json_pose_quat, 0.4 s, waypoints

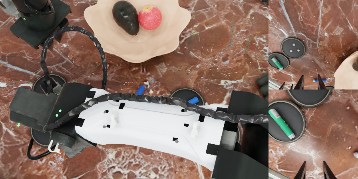R 161 112 54, 18 7 -98, 64 -77 6, 30. L 329 180 130, -2 0 -100, 82 -57 -1, 23. Camera 4 2 718, 35 1 -94, 1 -100 -1
{"right": {"position": [0.161, 0.112, 0.054], "rotation": [0.004, -0.935, -0.342, -0.099], "gripper": 0.030}, "left": {"position": [0.329, 0.180, 0.130], "rotation": [0.003, -0.886, -0.464, 0.009], "gripper": 0.023}}

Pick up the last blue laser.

{"right": {"position": [0.193, 0.056, 0.076], "rotation": [-0.017, -0.987, 0.002, -0.163]}, "left": {"rotation": [0.003, -0.886, -0.464, 0.008]}}
